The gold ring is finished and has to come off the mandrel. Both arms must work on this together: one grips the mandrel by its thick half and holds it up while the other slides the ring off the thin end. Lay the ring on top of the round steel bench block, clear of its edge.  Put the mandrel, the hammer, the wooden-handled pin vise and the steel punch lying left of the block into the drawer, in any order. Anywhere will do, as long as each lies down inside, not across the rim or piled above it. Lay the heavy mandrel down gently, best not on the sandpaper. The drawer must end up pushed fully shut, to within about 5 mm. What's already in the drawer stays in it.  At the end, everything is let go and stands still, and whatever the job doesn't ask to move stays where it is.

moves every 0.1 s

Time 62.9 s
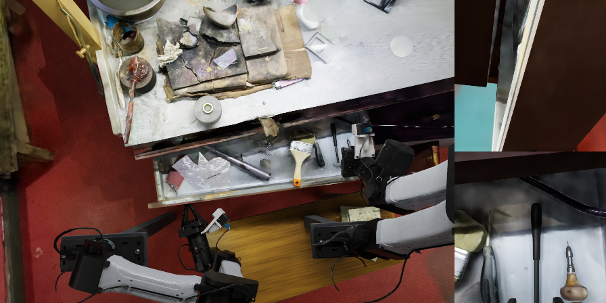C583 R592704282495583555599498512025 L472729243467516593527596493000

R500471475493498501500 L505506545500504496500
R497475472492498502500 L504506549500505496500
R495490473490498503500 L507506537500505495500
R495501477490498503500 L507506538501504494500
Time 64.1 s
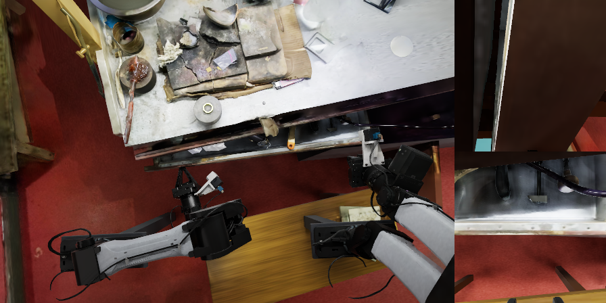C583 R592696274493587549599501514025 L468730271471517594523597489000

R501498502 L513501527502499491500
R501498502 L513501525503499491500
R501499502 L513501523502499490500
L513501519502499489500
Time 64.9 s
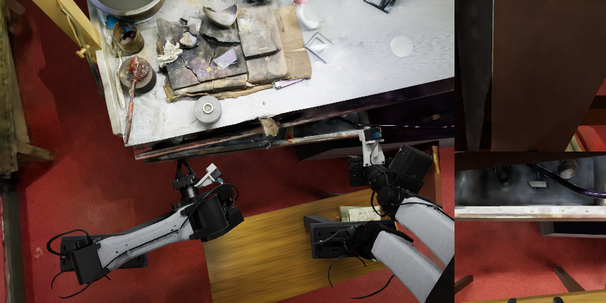C583 R592696274493587549599500514025 L467730277470515594518598490000

L513500519501500487500
L512500518501499487500
L511499518501498486500
L511499518502498485500
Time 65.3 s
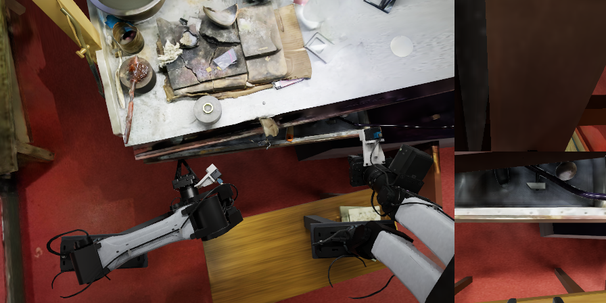C583 R592696275493586550599500514025 L467730277471515595515598489000

L511499518502498485500
L511499518502498484500
L511499518502497484500
L512499518502497484500
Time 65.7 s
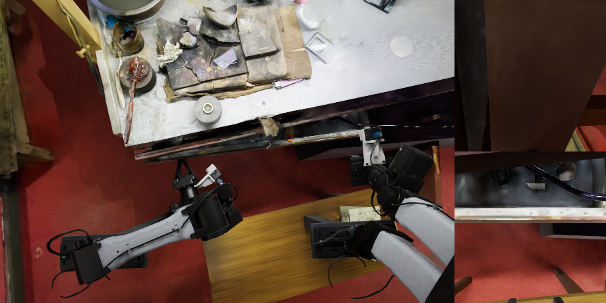C583 R592696275493586550599500514025 L467730277472515595515598489000

L512499518502497484500
L512500518501498484500
L512500518501498484500
L512500518501497484500
L511499518502497484500
R500500500 L500500500500500500500
hold
L502500496
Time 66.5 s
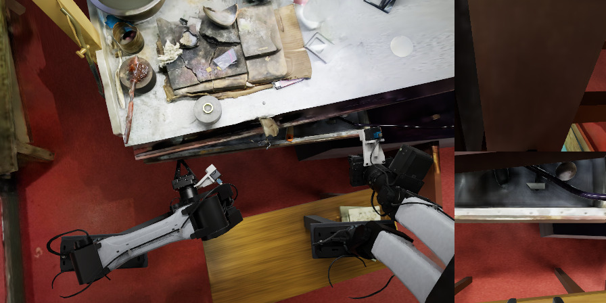C583 R592696275493586550599500514025 L466731277471515594512599488000

L505499498501500495500
L509497499502500493500
L513495503504500490500
L516493504504501489500
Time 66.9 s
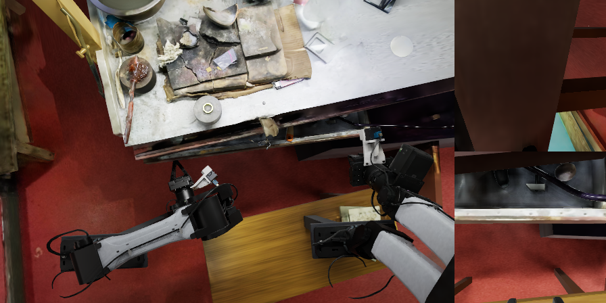C583 R592696275493586550599500514025 L462732275468516594507599486000

L519492505505501489500
L519492505505501489500
L518493505504501489500
L514493504504501491500
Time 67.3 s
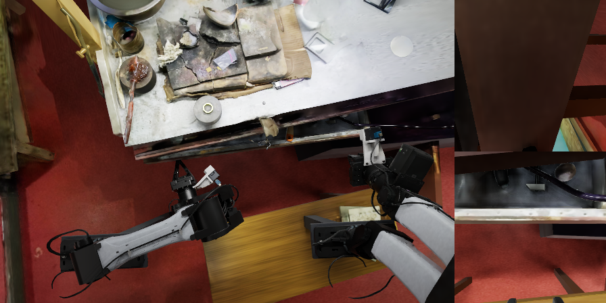C583 R592696275493586550599500514025 L465731276470515594513598488000

L509496503503500493500
L504498501501500497500
hold
hold
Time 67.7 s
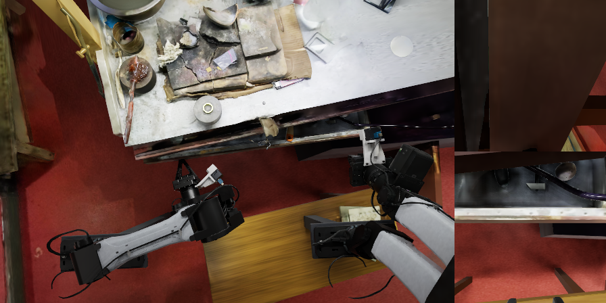C583 R592696275493587550599500514025 L467730277471515594518598490000

hold
L497501499
L498501499
L501496488500500499515
L505491477500499497515
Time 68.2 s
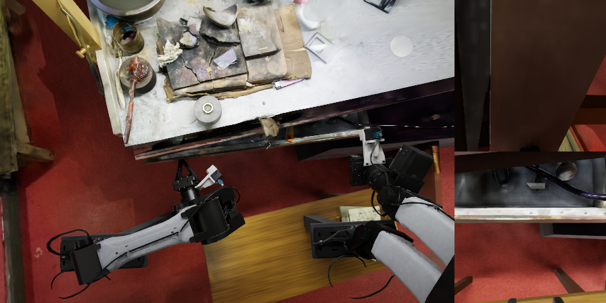C583 R592696275493587550599500514025 L468730275472516595519598489009

L508486470501499495535
L500484468501497497524
L489484467500495500512
L484483467499495502500
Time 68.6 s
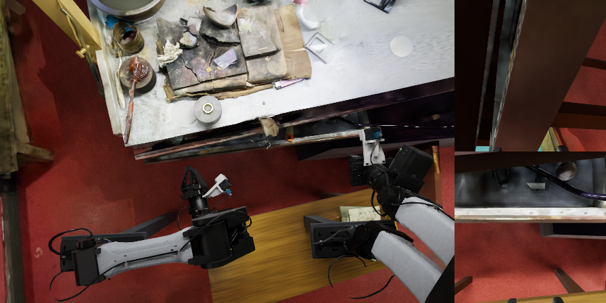C583 R592696275493587550599500514025 L475728269475517595529595491038

L484482472499495503500
L483483477499495504513
L480486484499494505513
L480489488499494506507
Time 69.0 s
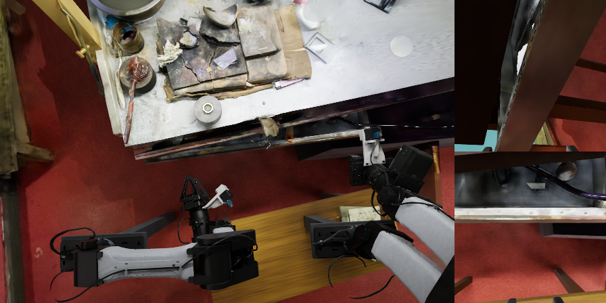C583 R592696275493587550599500514025 L476725262475517595533594491050

L484492490499495506500
L487494491499496506500
L489495490498497506500
L488496492498497506500
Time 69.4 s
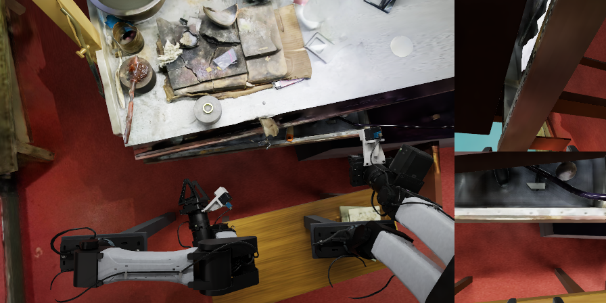C583 R592696275493587550599500514025 L475723259474518595535593492050

L488497495498497507500
L488498497499497507500
L489498499499497507500
L489498499499497508500
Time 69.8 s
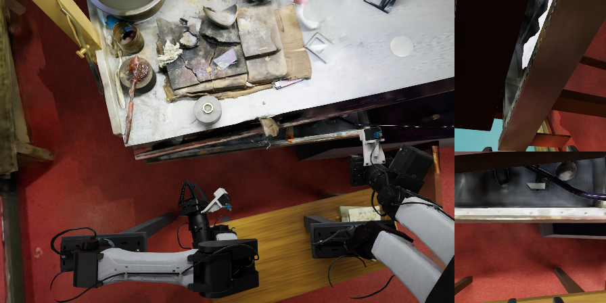C583 R592696275493587550599500514025 L475723258473518595536593493050

L488499499498498508500
L489500499498498507500
L490500499499499506500
L493501500499499505500
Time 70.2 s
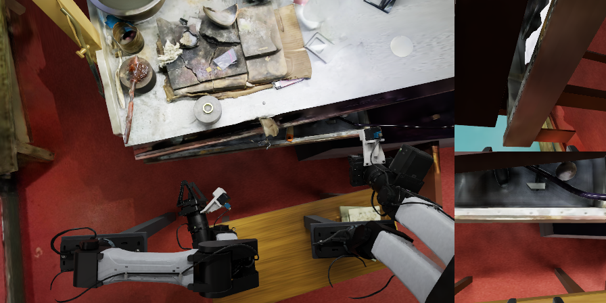C583 R592696275493587550599500514025 L473722258471518594532594492050

L495501500500500504500
L497502500
hold
hold
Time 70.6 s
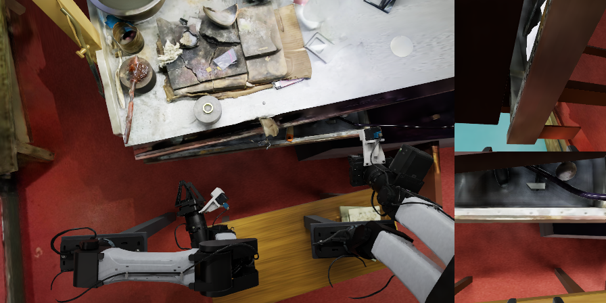C583 R592696275493587550599500514025 L472722258470517594529595492050

L502500500
hold
hold
hold
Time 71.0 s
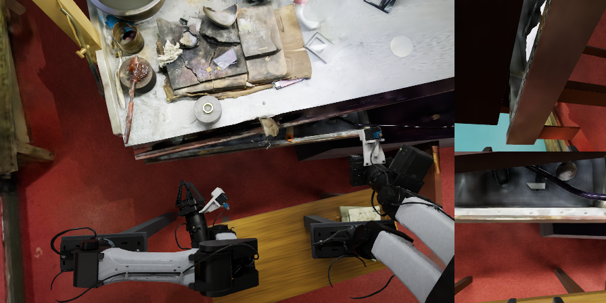C583 R592696275493587550599500514026 L472722258470517594529595492050

hold
hold
hold
hold
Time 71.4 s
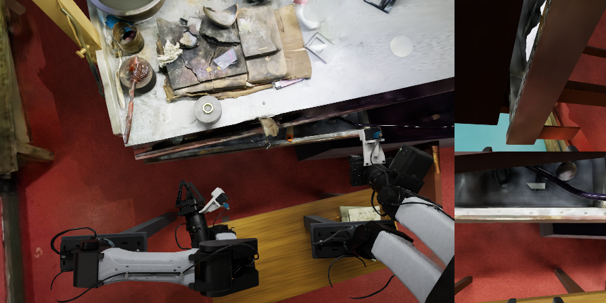C583 R592696275493587550599500514026 L472722258470517594529595492050

hold
hold
hold
hold
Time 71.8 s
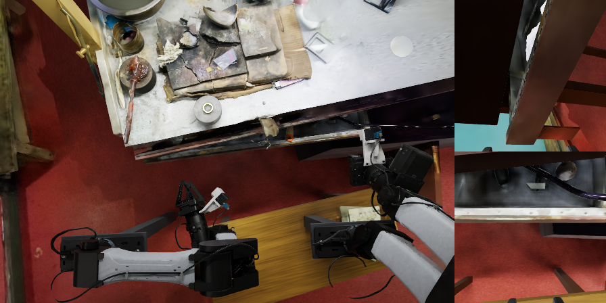C583 R592696275493587550599500514026 L472722258470517594529595492050

done
